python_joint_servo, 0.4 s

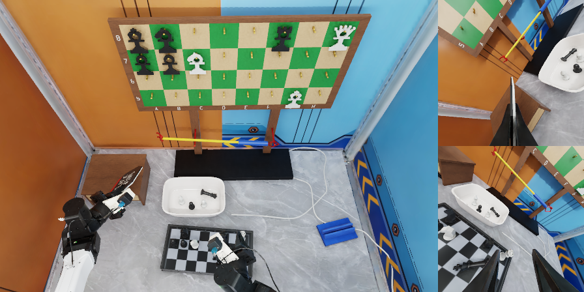R joints 59 82 45 6 50 -12, 298 -48 192, 94 9 -33, 27 -78 56, 49. L joints 14 84 53 14 36 58, 446 312 240, 89 -38 -26, -44 -54 -71, 6. Camera 4 -18 1129, 57 1 -82, 1 -100 -1
right.servo_j([1.022, 1.429, 0.794, 0.101, 0.865, -0.201])
right.gripper.move(0.049)
left.servo_j([0.238, 1.465, 0.919, 0.247, 0.625, 1.015])
left.gripper.move(0.006)

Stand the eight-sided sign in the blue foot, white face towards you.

right.servo_j([1.101, 1.708, 0.897, 0.575, 1.011, -0.354])
right.gripper.move(0.048)
left.servo_j([0.179, 1.411, 1.078, -0.041, 0.578, 0.809])
left.gripper.move(0.000)
